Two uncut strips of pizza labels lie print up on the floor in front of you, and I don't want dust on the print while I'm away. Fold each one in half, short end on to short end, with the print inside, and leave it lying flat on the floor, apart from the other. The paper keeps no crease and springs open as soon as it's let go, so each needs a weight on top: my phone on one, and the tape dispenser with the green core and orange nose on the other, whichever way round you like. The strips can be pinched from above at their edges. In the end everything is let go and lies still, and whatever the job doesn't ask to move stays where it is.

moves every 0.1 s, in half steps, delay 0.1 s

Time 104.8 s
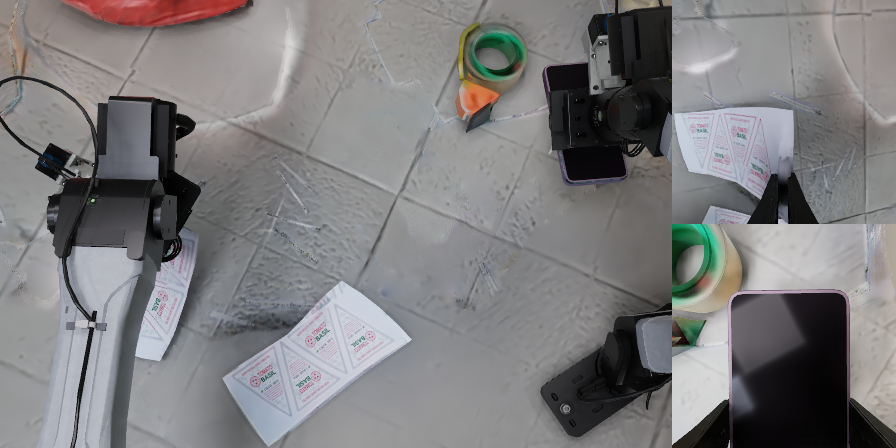C574 R578726351497593535600500509077 L451705313483594528549484585009

R473462504512494503490 L493422500518498495493
R473462504512494503490 L492422497518498495492
R473462504512494503490 L492420497518498495492
R472462506513494501490 L492420497518498495492
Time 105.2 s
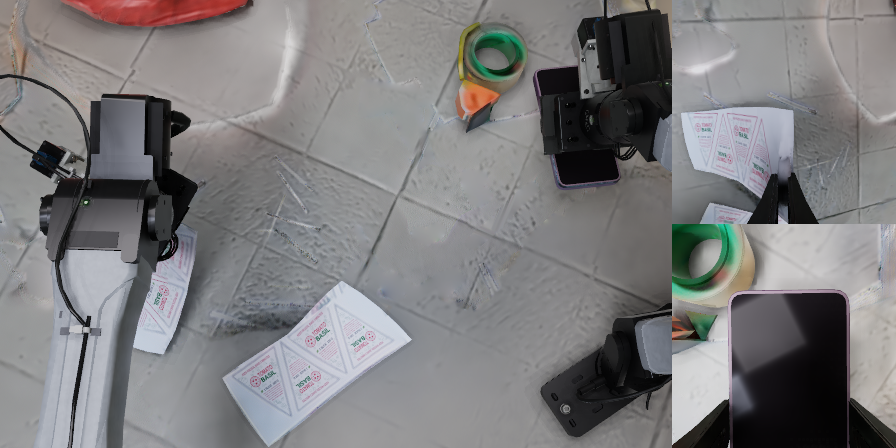C574 R575726350496594535599500511077 L451702313484594529549482585009

R480462506513496501490 L492424497518498495492
R486462507513498501490 L492430497518498495493
R489462510512498503490 L492434497517498496492
R489464510512498503490 L492438497515498495492
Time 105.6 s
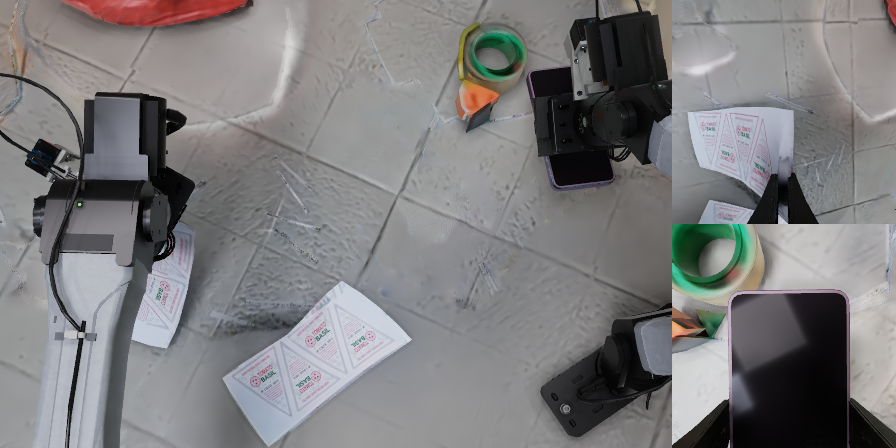C574 R573726349496593535599499512077 L451700314484594531549480585009

R487464509512498503490 L492440497514498497492
R487464509512498503490 L492440497514498497492
R489468510511498502490 L494446498514498497493
R495478508506498502490 L497464498508500498492
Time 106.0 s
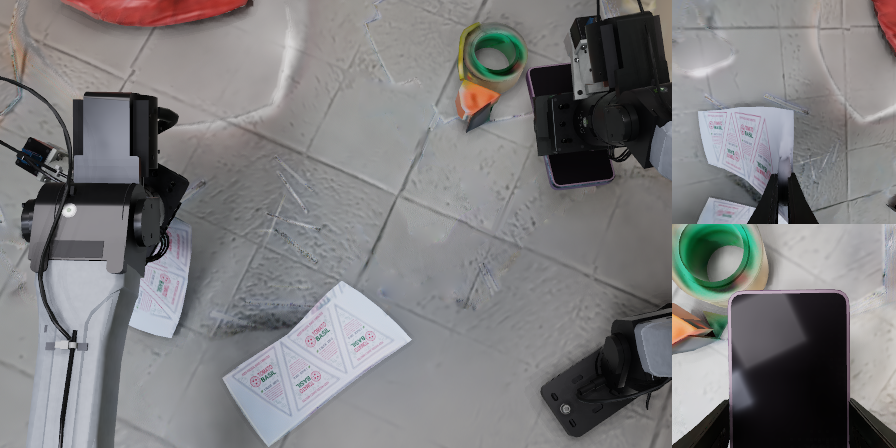C574 R573723349495592538599500513077 L450696313485593534548477585009

R496486510 L500488500
R496486510 L500506500
R497486512 L502510501
R498488511 L502512501
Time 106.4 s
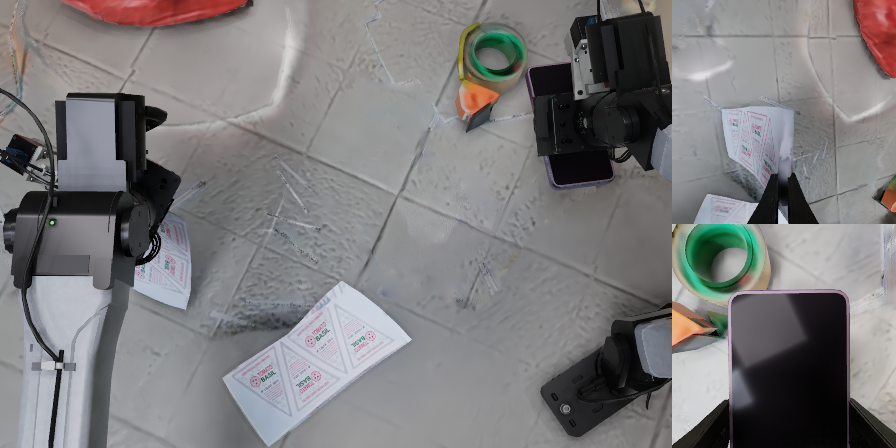C574 R572723349495592538599500513077 L450691313486592538548473584009

R497490508 L500510500
R498496503 L499510502
L499510502
L499510502
